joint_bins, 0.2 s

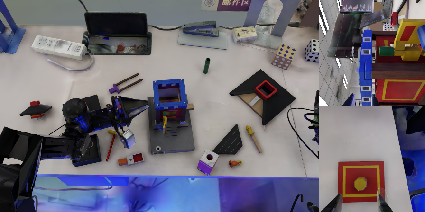R joints -17 105 68 -48 30 81, 293 -490 48, -10 -49 -87, -98 18 1, 35. L joints -15 116 49 68 56 92, 401 47 143, 32 -95 0, 1 1 -100, 19. Camera 0 -2 862, 48 1 -88, -1 -100 -1

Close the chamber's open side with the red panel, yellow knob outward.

125 131 125 136 128 125 103 128 128 128 128 128 128 53
